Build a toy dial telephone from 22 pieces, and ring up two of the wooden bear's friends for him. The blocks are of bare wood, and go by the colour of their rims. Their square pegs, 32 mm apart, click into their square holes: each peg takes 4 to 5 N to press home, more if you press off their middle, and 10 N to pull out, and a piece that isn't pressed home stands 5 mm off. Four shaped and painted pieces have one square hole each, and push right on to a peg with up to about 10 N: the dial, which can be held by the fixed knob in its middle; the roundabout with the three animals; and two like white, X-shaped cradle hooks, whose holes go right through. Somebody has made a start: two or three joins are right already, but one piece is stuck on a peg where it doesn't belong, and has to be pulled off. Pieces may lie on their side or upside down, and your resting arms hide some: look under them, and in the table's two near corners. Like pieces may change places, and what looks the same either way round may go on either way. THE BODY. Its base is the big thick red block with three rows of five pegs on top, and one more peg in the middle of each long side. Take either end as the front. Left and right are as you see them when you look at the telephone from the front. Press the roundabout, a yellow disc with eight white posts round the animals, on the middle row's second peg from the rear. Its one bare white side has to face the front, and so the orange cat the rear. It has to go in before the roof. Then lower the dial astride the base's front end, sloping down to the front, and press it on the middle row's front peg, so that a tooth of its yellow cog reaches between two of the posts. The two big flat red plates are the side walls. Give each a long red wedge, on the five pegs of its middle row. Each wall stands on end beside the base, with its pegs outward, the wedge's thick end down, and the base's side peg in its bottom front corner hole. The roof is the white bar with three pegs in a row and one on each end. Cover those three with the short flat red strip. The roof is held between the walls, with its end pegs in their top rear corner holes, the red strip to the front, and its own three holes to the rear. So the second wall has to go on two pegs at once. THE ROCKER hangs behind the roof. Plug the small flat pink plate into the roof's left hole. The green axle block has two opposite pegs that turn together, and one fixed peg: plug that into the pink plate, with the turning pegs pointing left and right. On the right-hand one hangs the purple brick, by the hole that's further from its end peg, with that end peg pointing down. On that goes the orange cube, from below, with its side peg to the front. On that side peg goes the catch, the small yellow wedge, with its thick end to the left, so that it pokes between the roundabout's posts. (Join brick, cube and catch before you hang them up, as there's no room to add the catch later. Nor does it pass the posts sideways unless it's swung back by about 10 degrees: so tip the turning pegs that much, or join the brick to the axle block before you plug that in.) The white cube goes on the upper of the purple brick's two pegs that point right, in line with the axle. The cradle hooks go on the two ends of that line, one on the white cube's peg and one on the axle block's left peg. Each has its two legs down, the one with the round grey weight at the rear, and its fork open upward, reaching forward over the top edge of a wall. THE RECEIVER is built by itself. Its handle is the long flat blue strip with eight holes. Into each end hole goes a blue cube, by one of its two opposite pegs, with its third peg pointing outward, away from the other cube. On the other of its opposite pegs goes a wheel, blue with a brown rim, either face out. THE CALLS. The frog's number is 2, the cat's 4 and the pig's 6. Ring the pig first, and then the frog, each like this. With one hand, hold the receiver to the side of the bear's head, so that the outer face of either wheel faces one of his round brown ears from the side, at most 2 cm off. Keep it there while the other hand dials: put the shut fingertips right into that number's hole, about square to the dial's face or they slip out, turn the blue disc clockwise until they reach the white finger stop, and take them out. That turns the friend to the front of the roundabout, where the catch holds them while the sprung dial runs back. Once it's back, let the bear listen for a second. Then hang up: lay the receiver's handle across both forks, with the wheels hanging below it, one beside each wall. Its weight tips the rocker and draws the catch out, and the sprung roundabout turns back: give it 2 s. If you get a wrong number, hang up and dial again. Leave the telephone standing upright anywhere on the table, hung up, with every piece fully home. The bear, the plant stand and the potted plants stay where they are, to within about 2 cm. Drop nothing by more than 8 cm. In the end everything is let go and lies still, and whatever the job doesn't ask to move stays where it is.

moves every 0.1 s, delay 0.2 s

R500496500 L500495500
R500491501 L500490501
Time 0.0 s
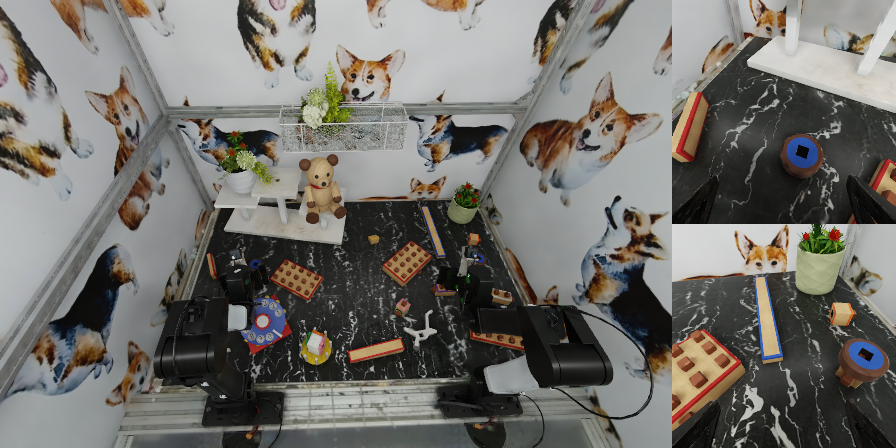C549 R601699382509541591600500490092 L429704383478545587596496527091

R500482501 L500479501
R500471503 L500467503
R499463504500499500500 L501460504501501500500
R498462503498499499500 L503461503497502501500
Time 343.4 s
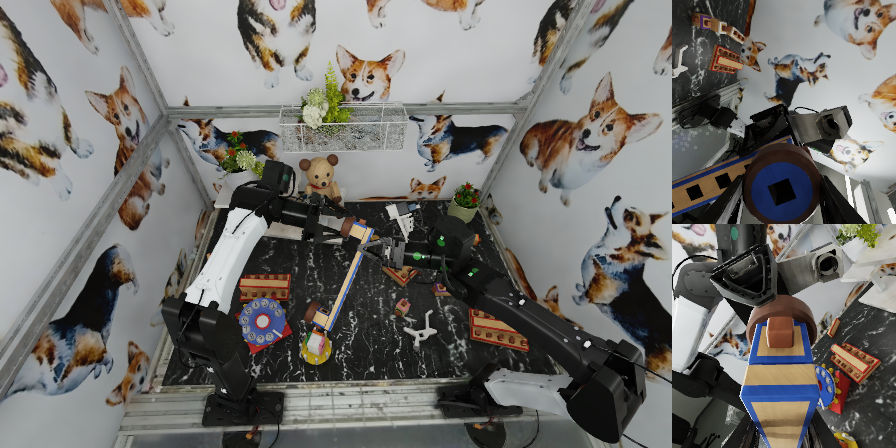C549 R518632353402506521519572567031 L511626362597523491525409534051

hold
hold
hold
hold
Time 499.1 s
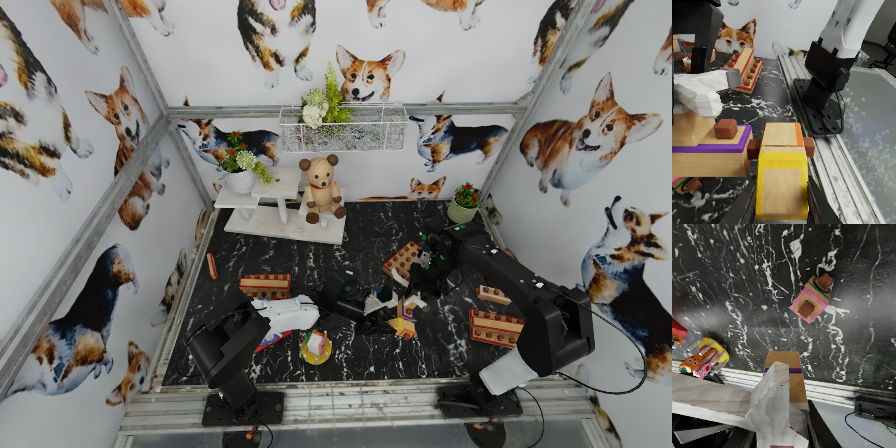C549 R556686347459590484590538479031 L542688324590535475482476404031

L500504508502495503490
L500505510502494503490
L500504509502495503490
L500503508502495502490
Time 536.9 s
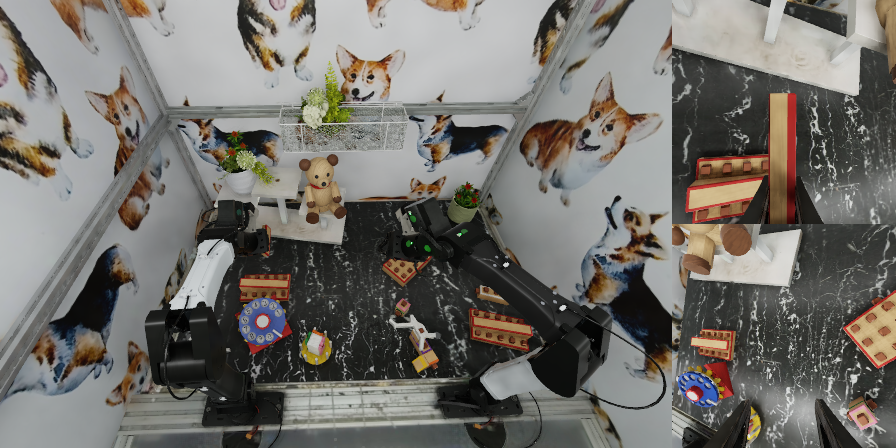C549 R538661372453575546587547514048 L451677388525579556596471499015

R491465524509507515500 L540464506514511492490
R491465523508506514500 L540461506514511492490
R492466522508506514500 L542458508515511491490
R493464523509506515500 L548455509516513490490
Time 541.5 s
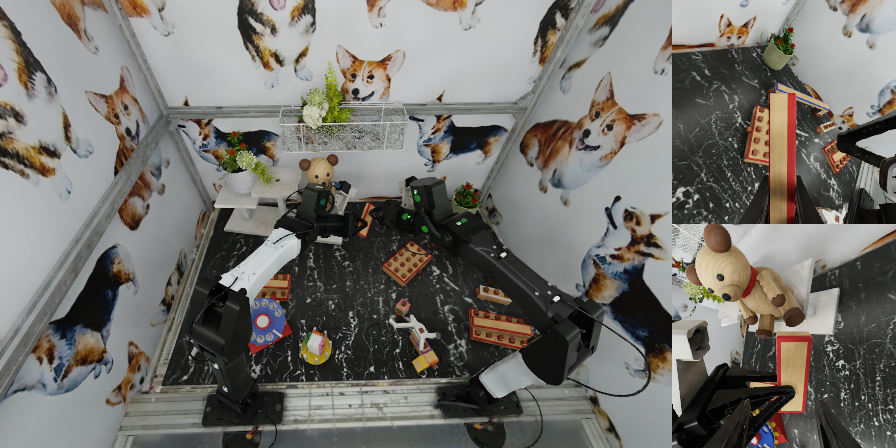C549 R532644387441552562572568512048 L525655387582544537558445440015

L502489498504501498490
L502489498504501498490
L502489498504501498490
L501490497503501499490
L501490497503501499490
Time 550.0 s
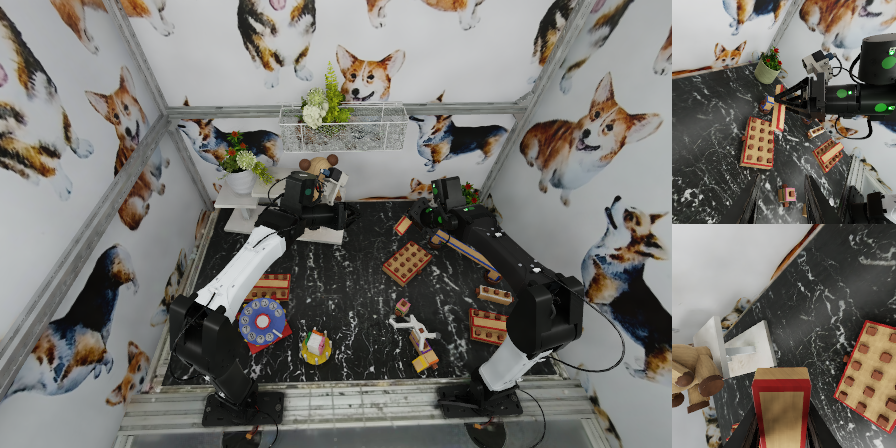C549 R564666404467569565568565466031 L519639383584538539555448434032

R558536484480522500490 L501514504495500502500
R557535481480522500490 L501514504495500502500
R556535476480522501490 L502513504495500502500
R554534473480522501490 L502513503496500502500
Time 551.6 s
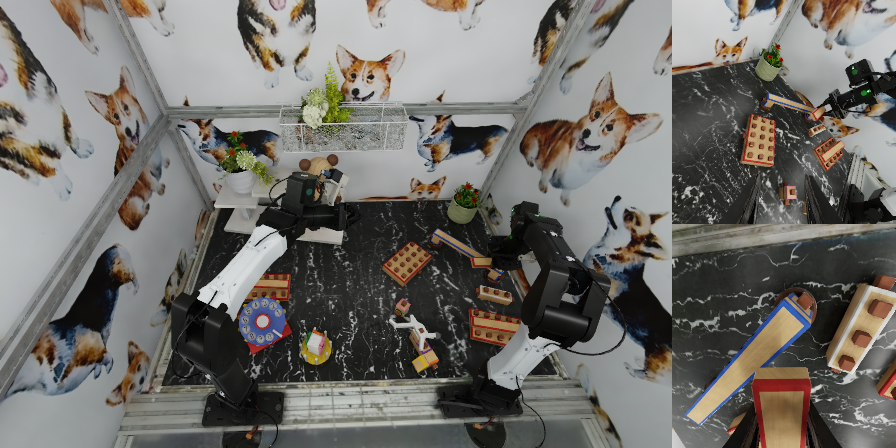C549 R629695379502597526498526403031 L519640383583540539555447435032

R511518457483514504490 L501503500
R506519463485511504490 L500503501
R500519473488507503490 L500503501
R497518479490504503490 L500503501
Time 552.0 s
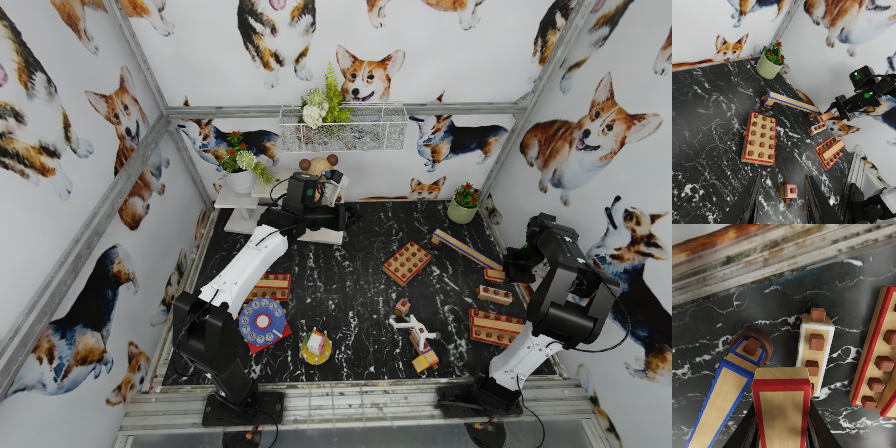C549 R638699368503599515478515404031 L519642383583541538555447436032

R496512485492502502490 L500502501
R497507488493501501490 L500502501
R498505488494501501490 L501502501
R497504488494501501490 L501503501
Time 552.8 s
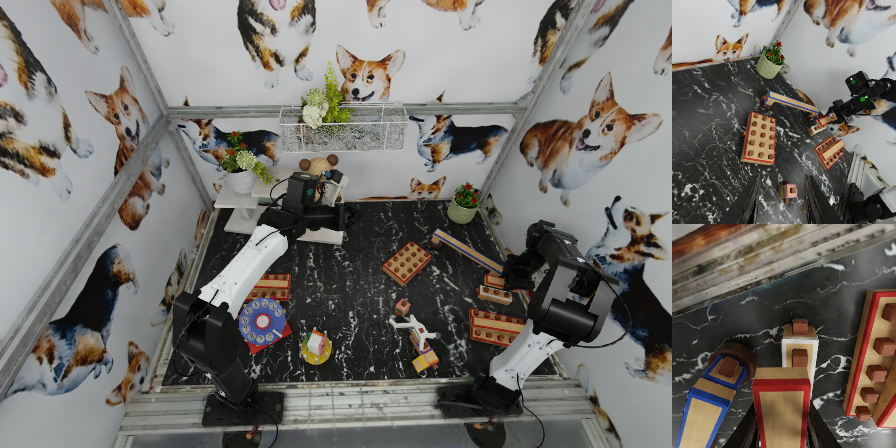C549 R639704364501600510473509404031 L519642383583541538555447436032

R497503487493501501490 L501503501
R497503487493501501490 L501503501
R497503487493501501490 L501503501
R496502488494501501490 L500503501
R497501490495500501490 L500502501
R498500494 L500502501
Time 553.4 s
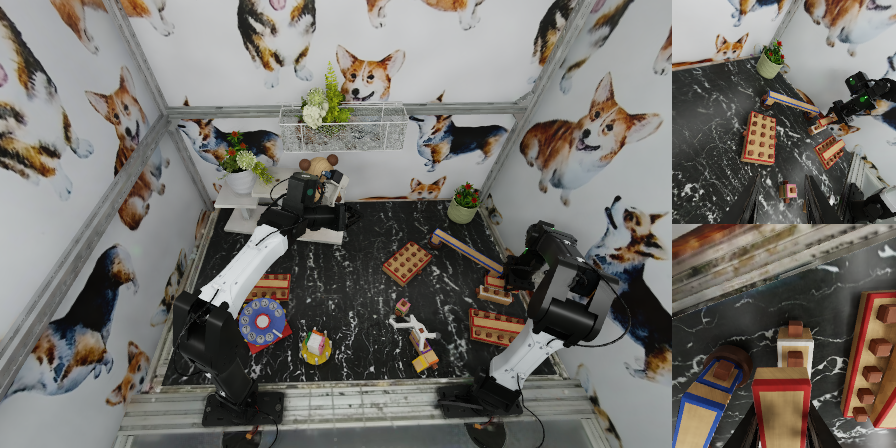C549 R639705363501600507472507404031 L519642383583541538556447436032

R498500496
R498500497
R498500498
R498500498
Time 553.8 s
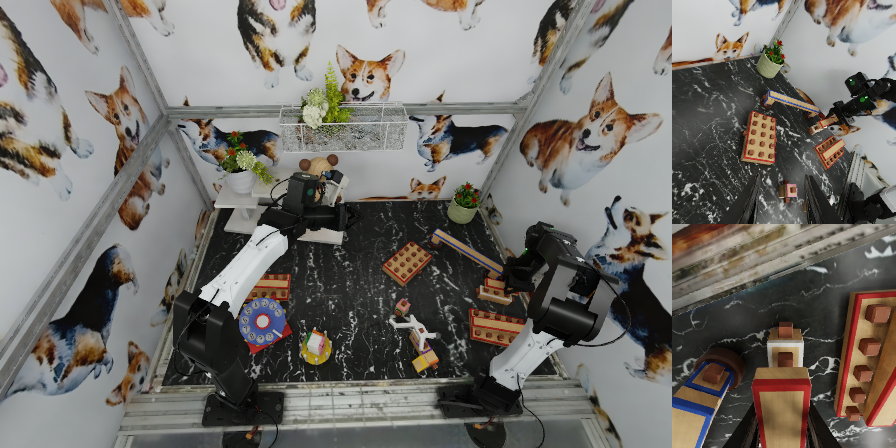C549 R639705361501600505472505404031 L519642383583541538556447436032

R499500498
R498500498
R498500498
R498500498
R498500498
R499500498
R499499498
hold
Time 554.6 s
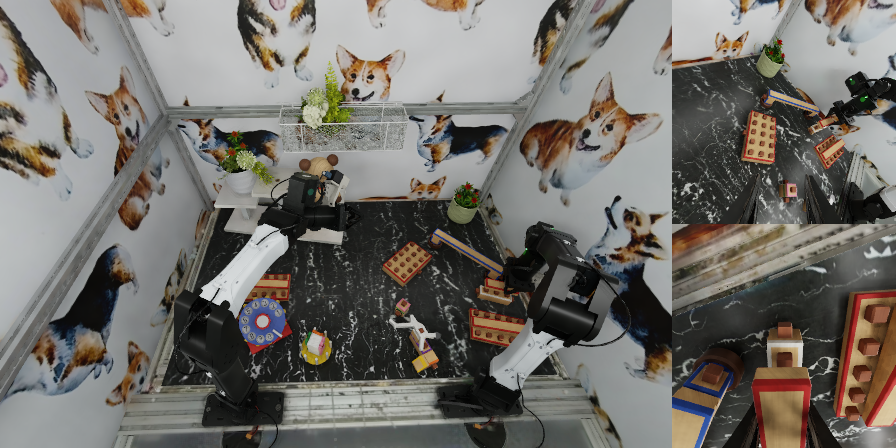C549 R639705361501600504472504404031 L519642383583541537556446436032

hold
hold
hold
R500504501
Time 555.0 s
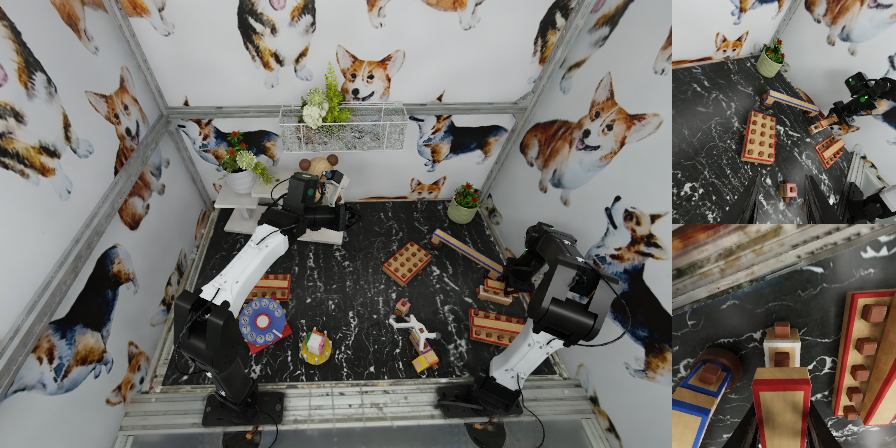C549 R638705361500600503472503404031 L519642383583541537555446436032

R500513502500501499490
R500517502
R499515502
R501508504
R502502505
R501501504
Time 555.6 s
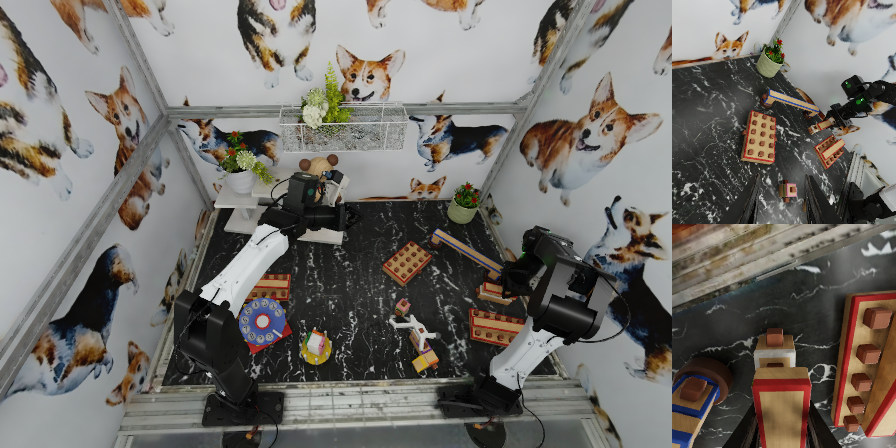C549 R638709360500600502471501404031 L519642383583541537555446436032

R500501503
R500501503
R500501503
R500501503
R500501503
R500501503
R500501502
hold
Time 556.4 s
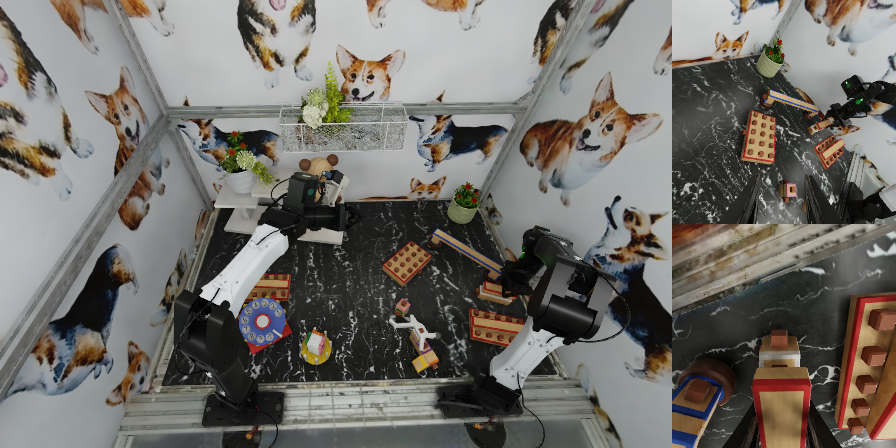C549 R639709360501600502471503404031 L519642383583541537555446437032

hold
hold
hold
R498500501
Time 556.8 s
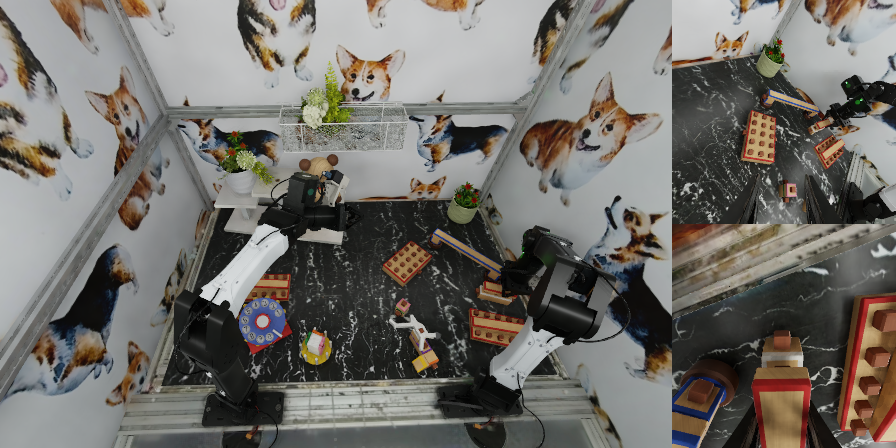C549 R639709361501600503471503404031 L519642383583541537555446437032

R498500502
R498499502
R499499501
R501499500
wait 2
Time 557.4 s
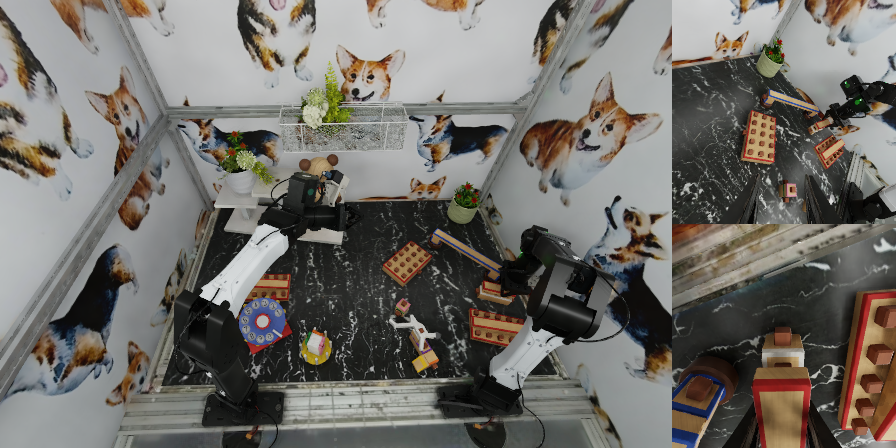C549 R638709361501600503471503404031 L519642383583541537555446437032

hold
hold
hold
R502500500
R503500500
R503500500
R502500500
R502500500
R502500500
R502500500
R502500500
R502500500
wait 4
R500503500499500500490
R500505500498500501490
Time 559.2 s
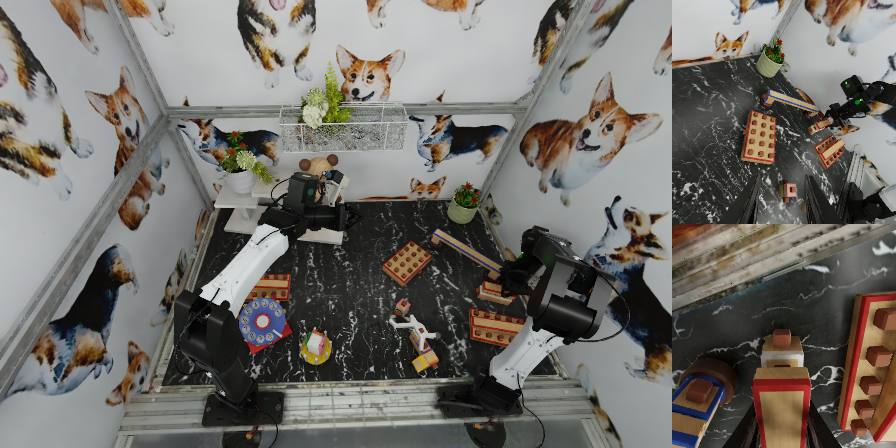C549 R638710361501600503471503404031 L519642383583541537555446437032

R500507499
R500504500
hold
R500501501
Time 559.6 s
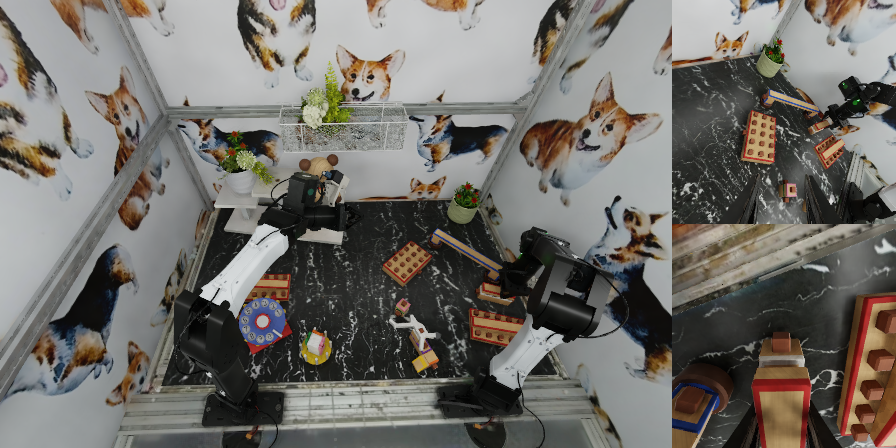C549 R638711361500600501471501404031 L519642383583541537555446437032

R500503501
R500503501
R500503500
R500503500
R500503500
R500503500
R500503500
R500503500
R500503500
R500503500
R500503500
R500503500
R499503499
R498507494498500501490
R496512489497500501490
R495515487495500502490
R494518485494500502490
R494521483491500503490
R493524479489500503490
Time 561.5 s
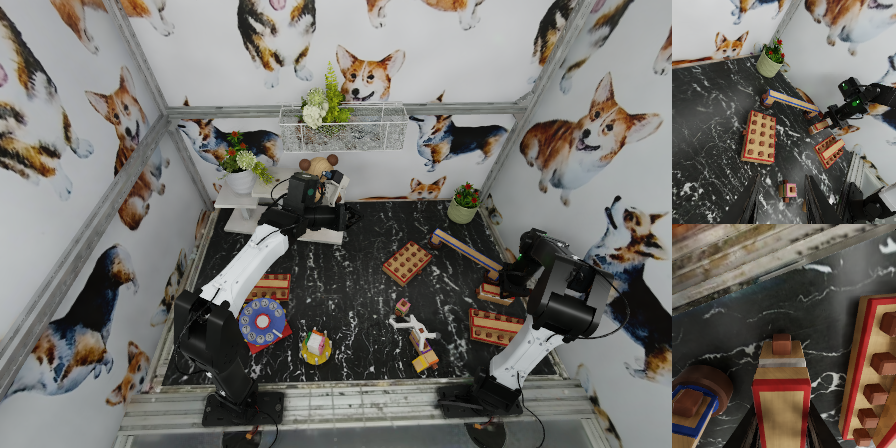C549 R638712361501600502471502404031 L519642383583541537555446437032

R491525477488500504490
R491529474487500505490
R490532472485500505490
R489535469484499505490
R489534470484499505490
R490533471484500505490
R490533471484499505490
R490533471484499505490
R492526477488500504490
R494519482491500503490
R495514487493500503490
R496510489495500502490
R497502494497500501490
R499495499500500500490
R499496499
R499496499
R499496499
R499496499
R500498500
R501500502
R501500502
R501500502
R501500502
R501500502
R501500502
R501500502
R501500502
hold
R501493502
R501486502
R500474502501499500490
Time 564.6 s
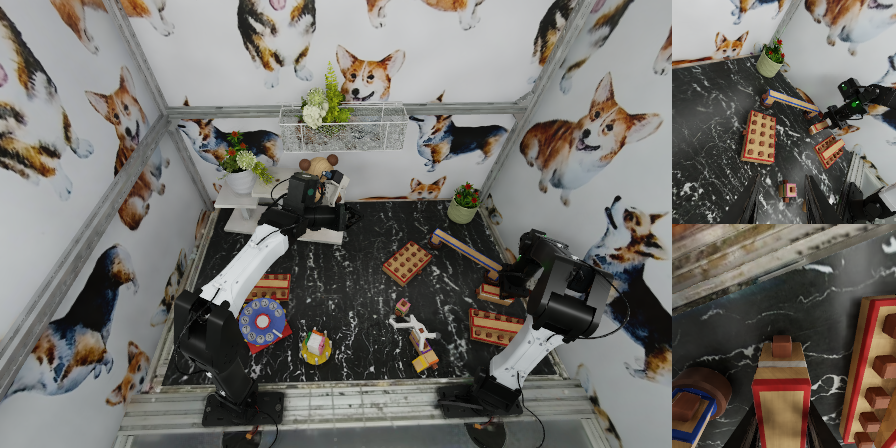C549 R638713360501600503471503404031 L519642383583541537555446437032

R499462501501498499490
R493462499501491500490
R486465498501484500490
R480470496500477500490
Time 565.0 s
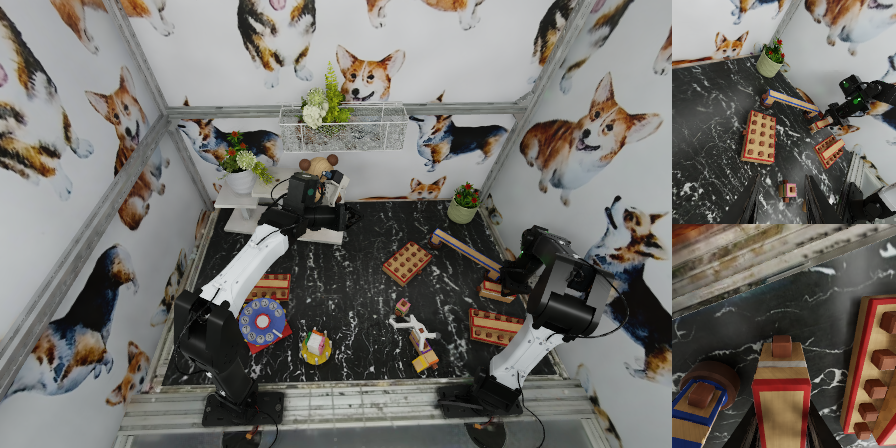C549 R639709362501600502472503404031 L519642383583541537555446437032

R477472497501474500490
R475473499502470499490
R475473498503468499490
R473475496502464499490
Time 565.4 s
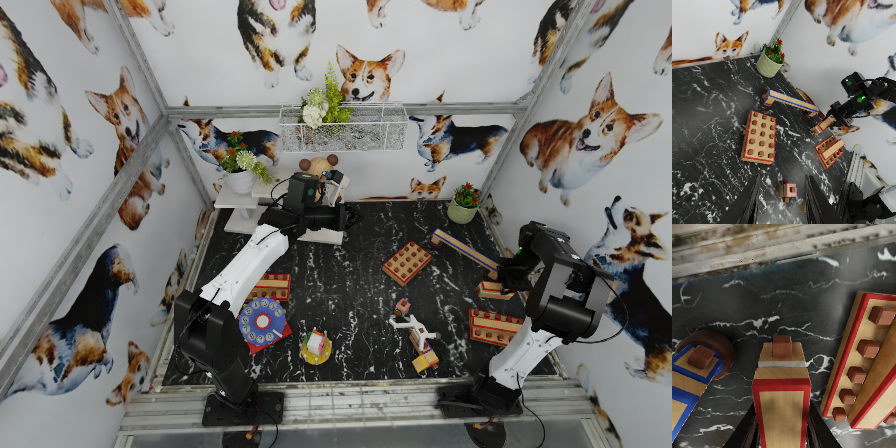C549 R635705362499600501491501400031 L519642383583541537555446437032

R471478493501462500490
R468481490500458500490
R467483488500455500490
R466483487500453500490
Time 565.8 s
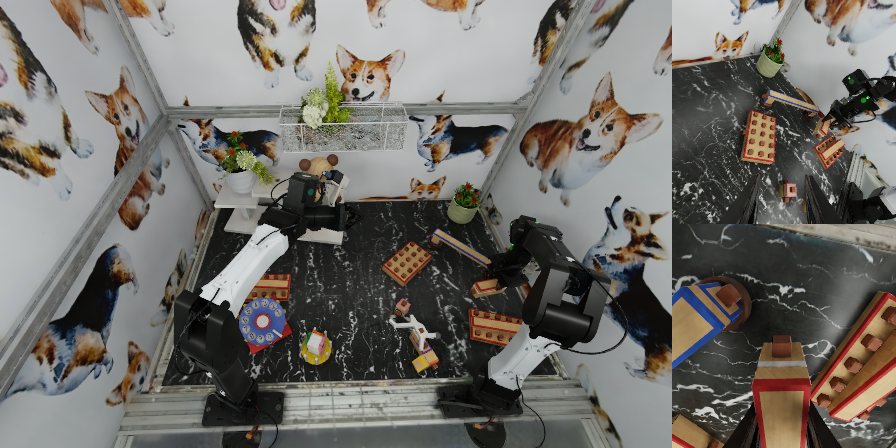C549 R628701364500600503525503403031 L519642383583541537555446437032

R467483487500453500490
R469483487500453500490
R470484486500453500490
R471485486500452500490
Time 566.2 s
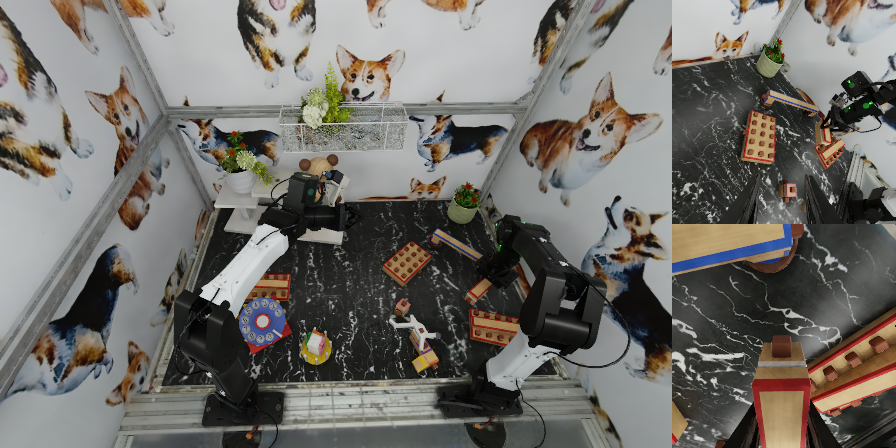C549 R619699363498600502560502420031 L519642383583541537555446437032

R471485486500452501490
R471486488501452501490
R472486488501452501490
R472486488501452501490
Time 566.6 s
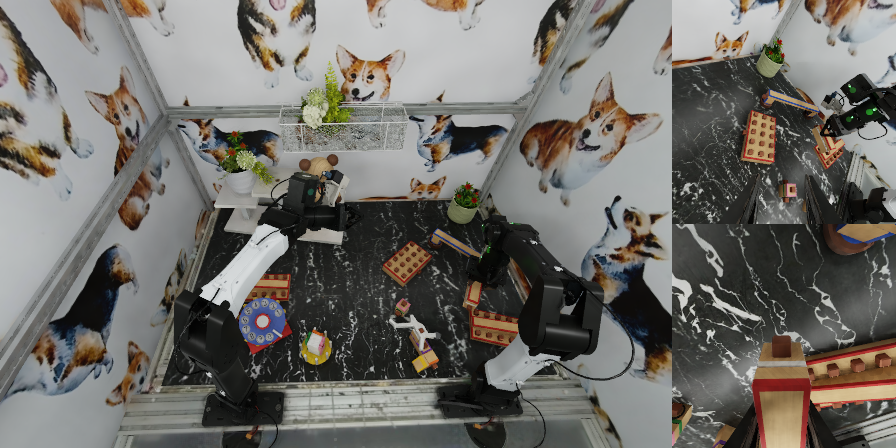C549 R610698362498600500590502456031 L519642383583541537555446437032

R472486489500452501490
R473486490500452501490
R473486490500452501490
R474485491501452501490
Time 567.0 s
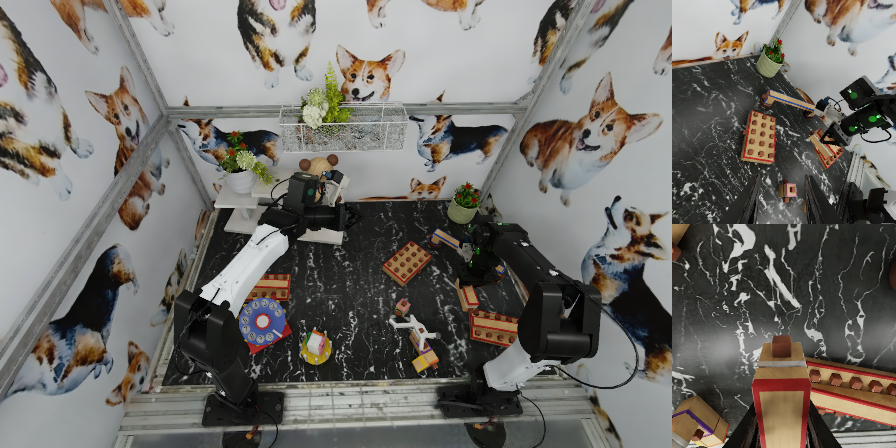C549 R601696362498600499600502501031 L519642383583541537555446437032

R474484492501452502490
R474483494501452502490
R473482495501452502490
R472481498502452502490
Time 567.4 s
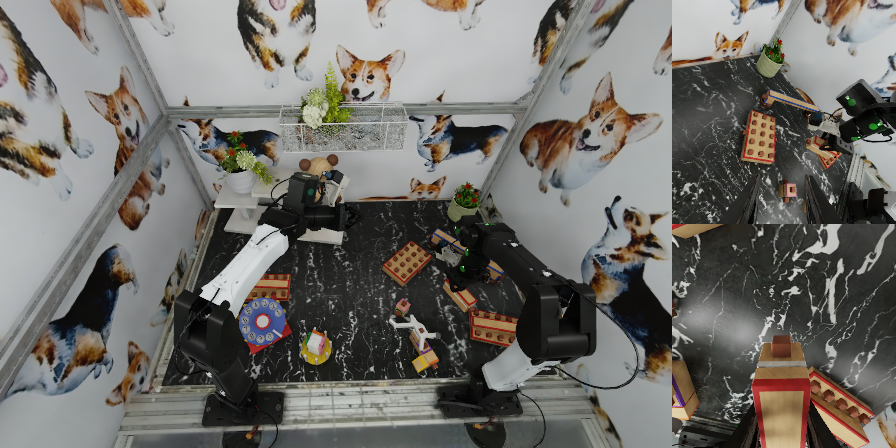C549 R592696360499600497589502546031 L519642383583541537555446437032

R472481500502452502490
R472482500501453502490
R472484499500453502490
R472486499499452502490
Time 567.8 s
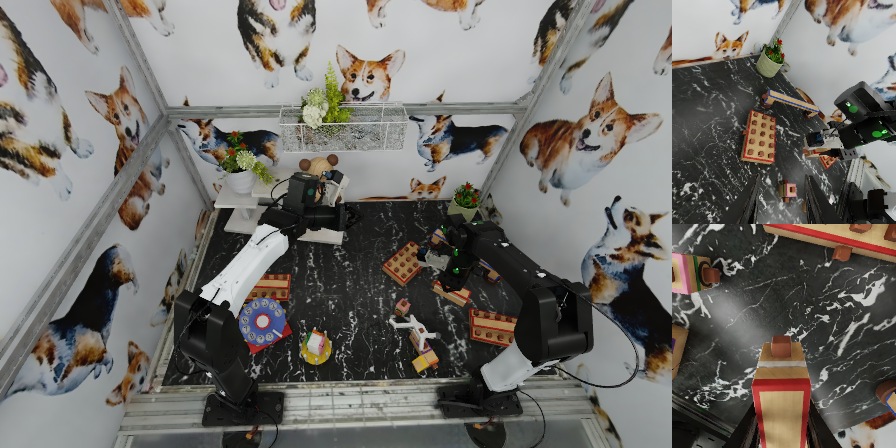C549 R584694360501600497558502581031 L519642383583541537555446437032

R471487497499452502490
R471487497499452502490
R470487496499452502490
R471488495498454502490
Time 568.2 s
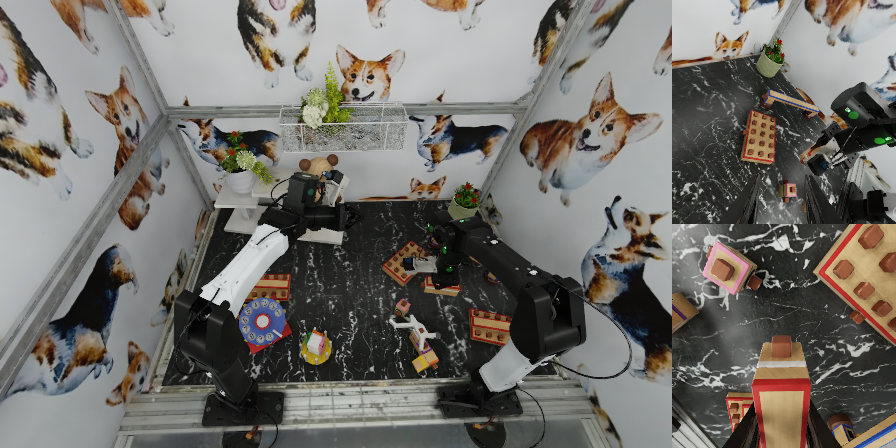C549 R574692360502600498510502599031 L519642383583541537555446437032

R472488494498456502490
R474489492498459502490
R476489491498461502490
R479490491498467502490
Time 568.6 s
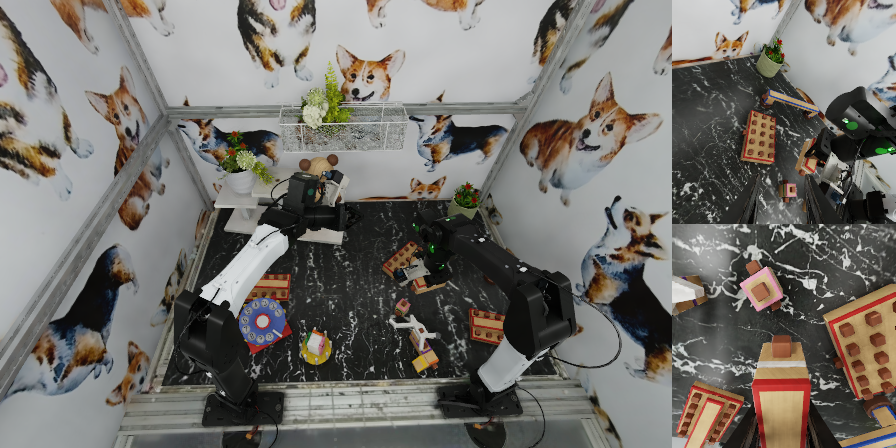C549 R567691360503600499471502596031 L519642383583541537555446437032

R482490491498471502490
R486494491498478502490
R488498491498483502490
R491502492498489502490
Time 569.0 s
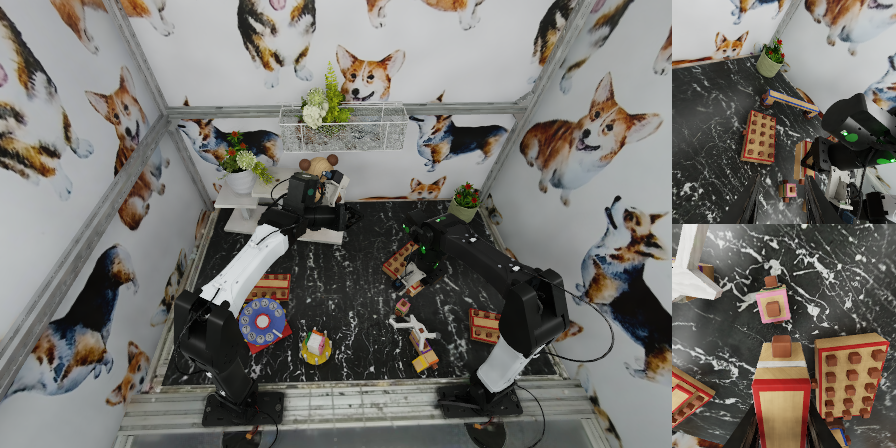C549 R562691359504600500441503581031 L519642383583541537555446437032

R493505492498493502490
R495505492498496502490
R495502491498497502490
R495499491498498502490
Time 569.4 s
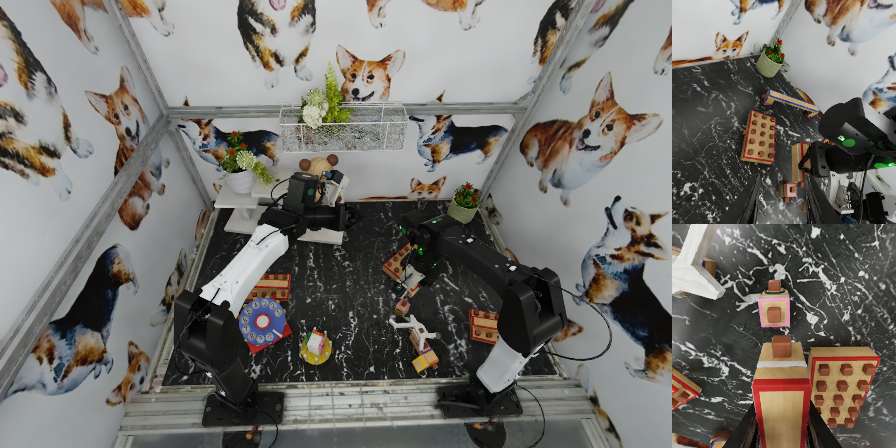C549 R560692359504600500431503573031 L519642383583541537555446437032

R495498491498498502490
R496498490497498502490
R496497490497498502490
R496497490497498501490
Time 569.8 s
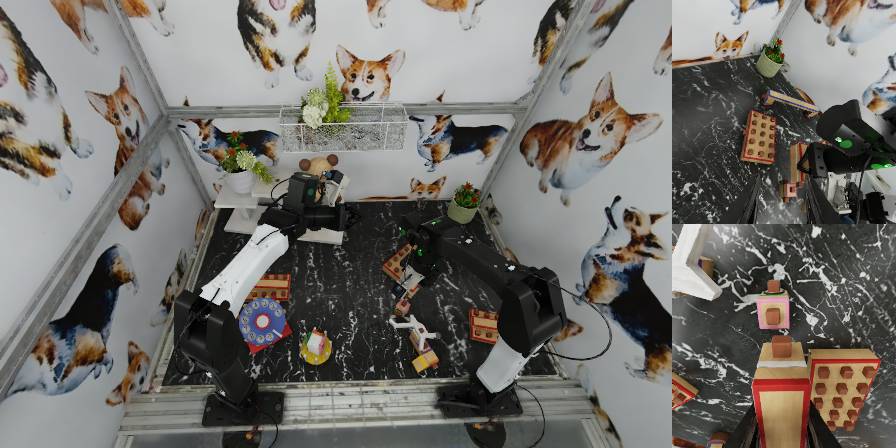C549 R560693359504600501431502572031 L519642383583541537555446437032

R496497490497499501490
R496497490497499502490
R496497490497499502490
R497496490498499502490
R497497490497499502490
R497497490497499502490
R497496490497499502490
R497496490498499502490
R497496490497499502490
R497497490497499502490
R497496490497499502490
R497496490497499502490
R497496490497499502490
R497496490497499502490
R497496490497499502490
R497496490498499502490
R497496491
R498497493
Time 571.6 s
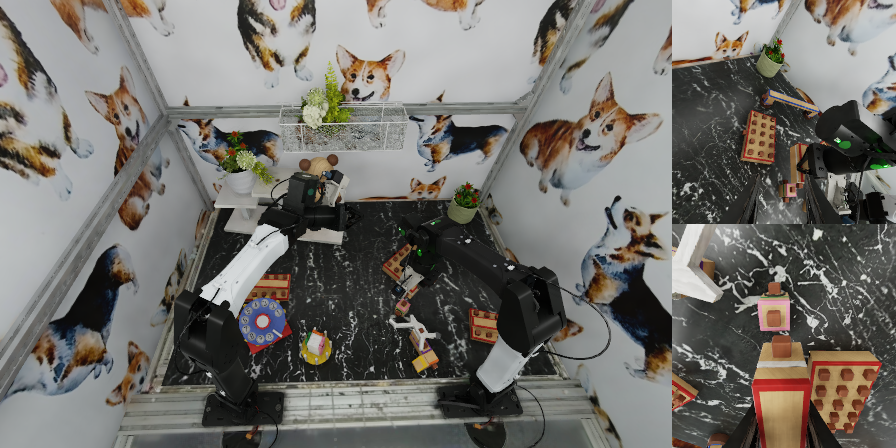C549 R559693359504600500430503571031 L519642383583541537555446437032

R499496495
R499496496
R499495496
R499495496
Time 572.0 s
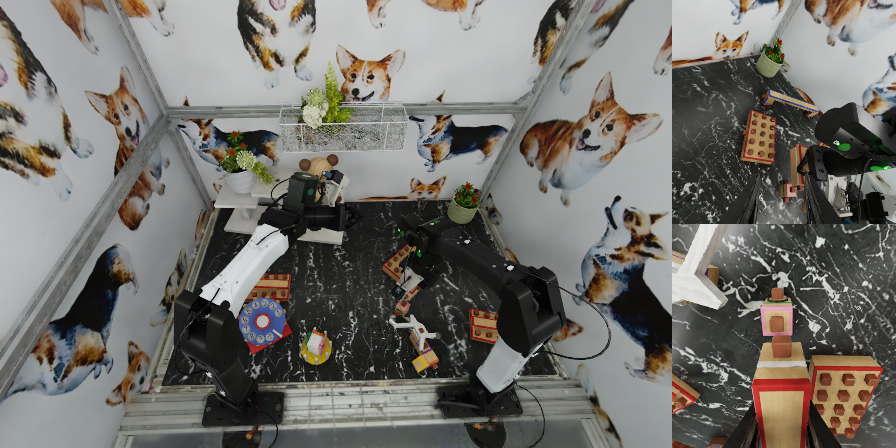C549 R559693358503600498430504571031 L519642383583541537555446437032

R497497491
R494499487
R492499484499500501490
R491497487
R494495492502502503490
R496498495502502503490
R497500499502502503490
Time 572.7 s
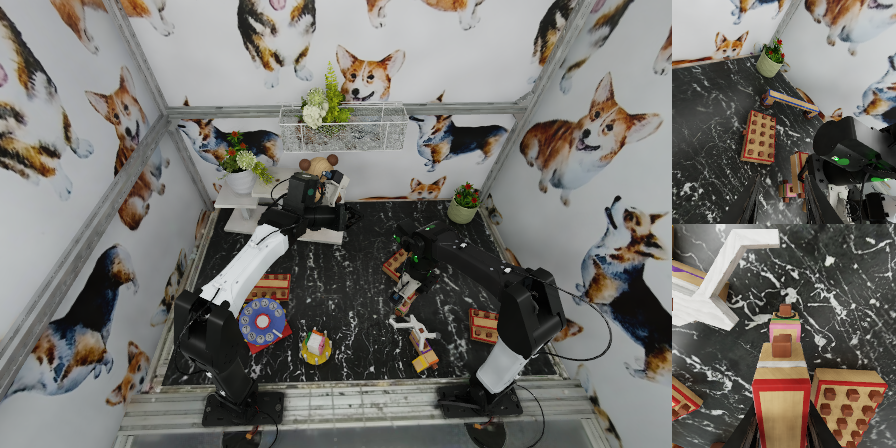C549 R557695354504600496428506569031 L519642383583541537555446437032

R496502501503502503490
R496501501503502502490
R497502501502502502490
R496502502502502502490
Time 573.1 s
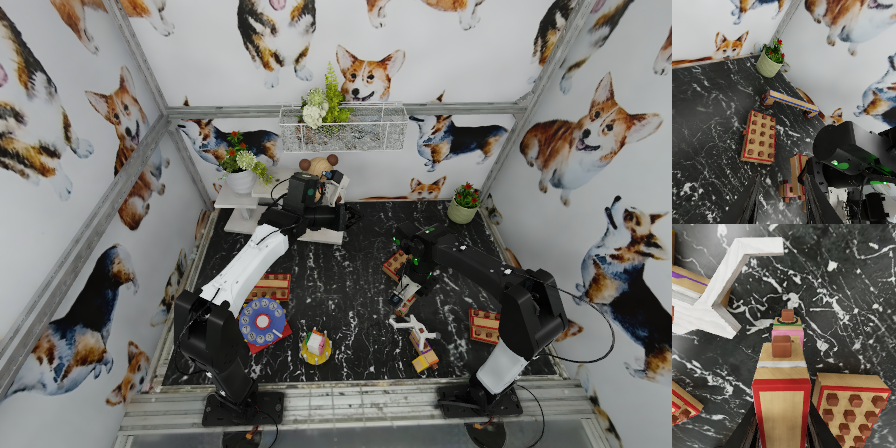C549 R557696353504600496428506569031 L519642383583541537555446437032

R497501501502502502490
R498500500502502502490
R498499500502502502490
R498498500
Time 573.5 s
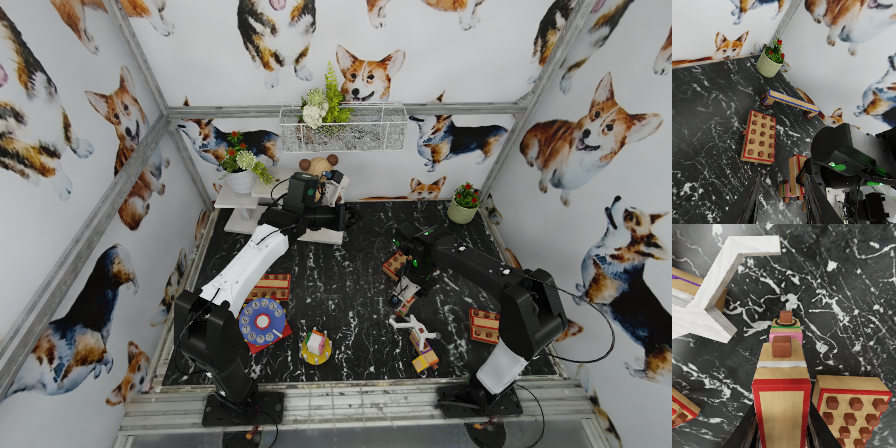C549 R556698353503600496428505569031 L519642383583541537555446437032

R498497501
R498497501
R498497501
R498497501502502502490
R498497501
R498497501
R498497500
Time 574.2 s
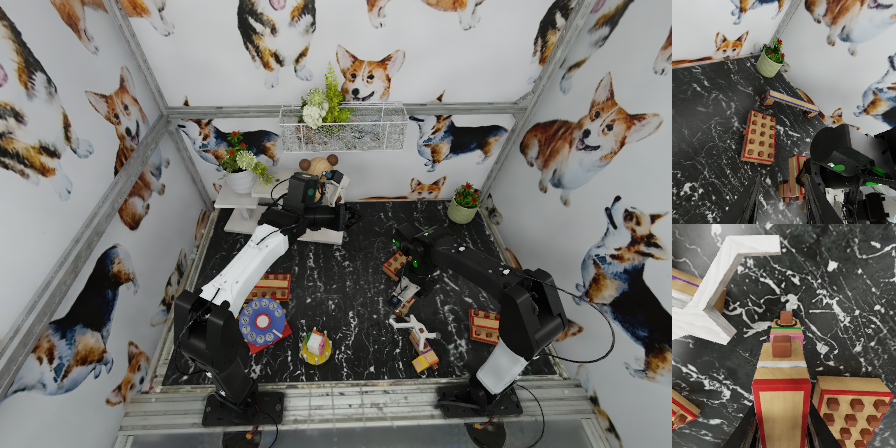C549 R556698353503600497428505570031 L519642383583541537555446437032

R499497500
R499498499
hold
hold
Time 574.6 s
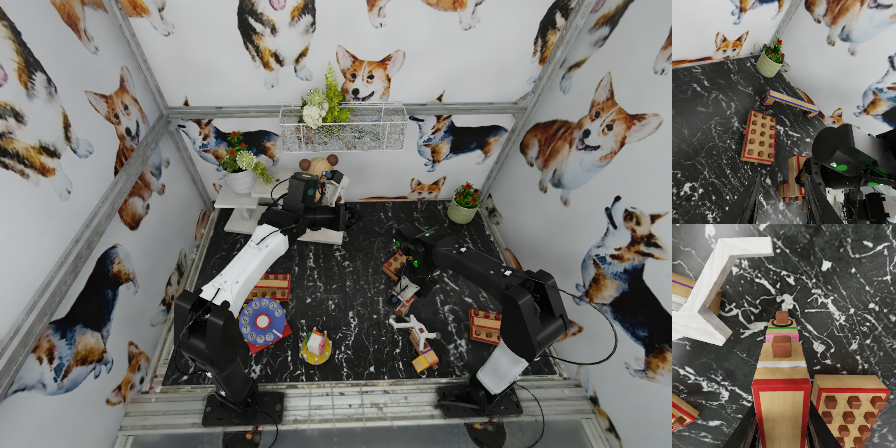C549 R556698353502600498429503571031 L519642383583541537555446437032

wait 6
R501502499498500499490
R501505499
R501507499497500498490
R501509499496500497490
R501509499496500498490
R501509499496500498490
R501508499496500498490
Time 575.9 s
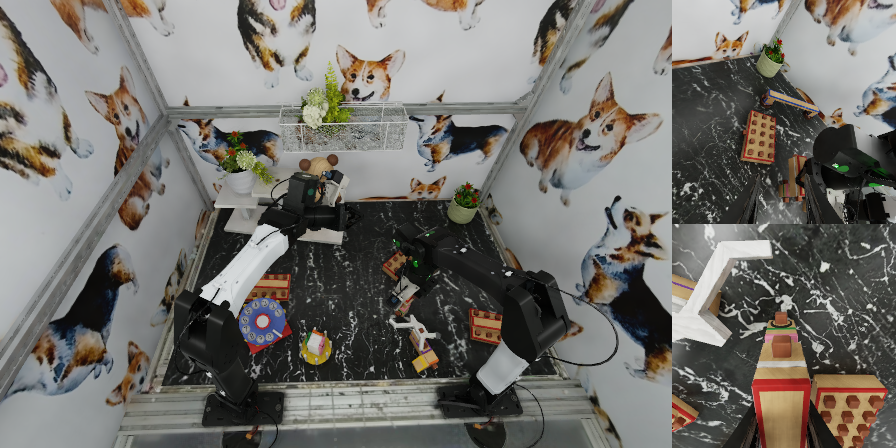C549 R556697353502600498429502571031 L519642383583541537555446437032

R501507499497500498490
R502513499497500498490
R503518498498500498490
R504520497498500497490
R506522496497500496490
R506525496495500495490
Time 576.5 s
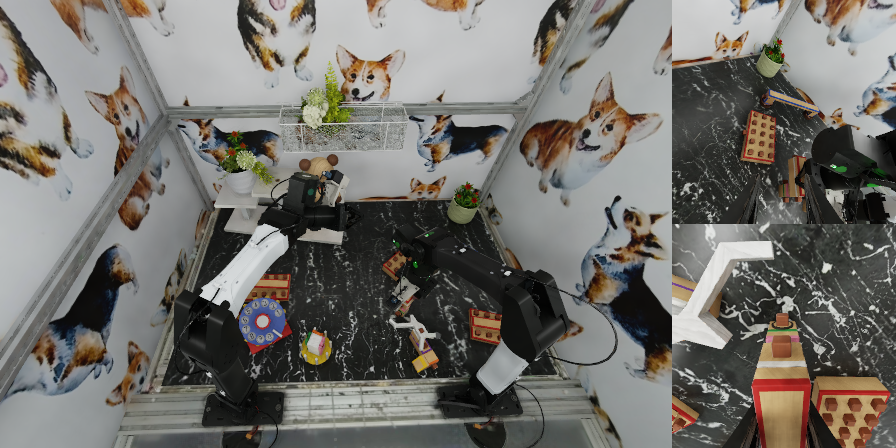C549 R556698353501600498429502571031 L519642383583541537555446437032

R508527495493500494490
R508527495493500494490
R507527495493500494490
R507527495493500494490
R507527495493500494490
R505521497495500496490
R502515500497500497490
R500510502498500499490
R498506504500500500490
R498506504
R498506504
R498506504
R498506504
R499508503499500499490
R500511502
R500511501
R501511501
R501511501
R501511501
R501511501
R501511500
R501511500
R501511501
R501501500
R500492500499500499490
R500485501500500500490
R499479501
R500482500
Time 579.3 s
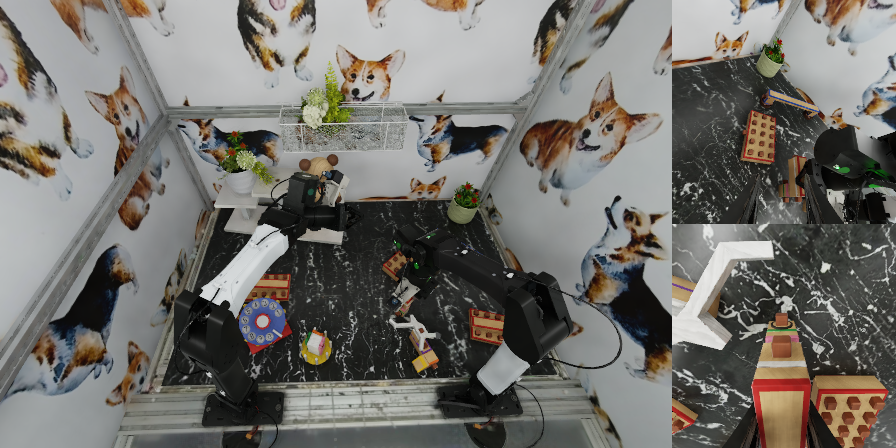C549 R556698353501600499429501571031 L519642383583541537555446437032

R501486498
R502494497
R502497498
R501500500498500499490
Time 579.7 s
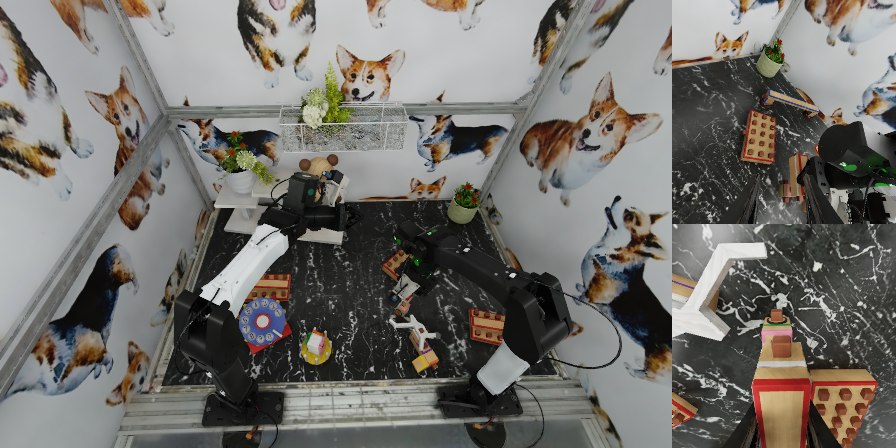C549 R555695354500600500429500571031 L519642383583541537555446437032

R501503500
R501503500
hold
hold
